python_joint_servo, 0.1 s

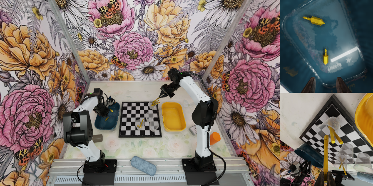R joints 16 124 122 -76 -31 65, 415 -93 183, 2 53 -85, -71 -59 -39, 6. L joints 5 99 69 -55 4 35, 326 321 79, 10 -6 -99, -51 -86 0, 32. Camera -126 68 879, 64 -1 -77, -1 -100 1
right.servo_j([0.286, 2.160, 2.127, -1.335, -0.536, 1.133])
right.gripper.move(0.006)
left.servo_j([0.083, 1.724, 1.202, -0.952, 0.063, 0.615])
left.gripper.move(0.032)

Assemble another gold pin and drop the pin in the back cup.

right.servo_j([0.294, 2.138, 2.013, -1.221, -0.536, 1.141])
right.gripper.move(0.000)
